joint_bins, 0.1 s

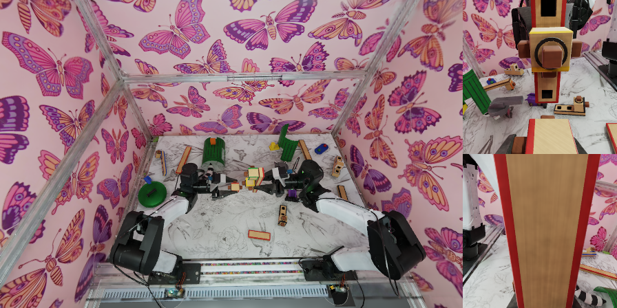R joints 26 80 41 40 -66 -11, 250 -19 270, -1 100 2, 98 1 20, 31. L joints -16 85 38 32 73 27, 270 61 208, 1 -100 -7, -97 0 -22, 43. Camera -105 73 888, 62 0 -78, -2 -100 -1

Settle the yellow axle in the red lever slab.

128 128 128 128 128 128 0 126 129 129 130 126 126 0
